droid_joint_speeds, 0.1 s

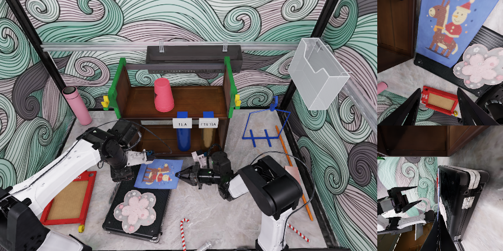R joints 28 107 32 53 -52 75, 283 -12 106, 16 96 -22, -6 -21 -98, 2. L joints -28 86 76 -69 -4 49, 269 173 178, 20 -2 -98, -95 -23 -19, 66. Camera -127 -54 880, 65 0 -76, -1 -100 -1

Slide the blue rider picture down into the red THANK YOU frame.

[0.00, -0.17, 0.05, -0.08, 0.00, -0.03, 1.00, 0.24, -0.36, -0.42, 0.07, -0.06, -1.18, 0.36]
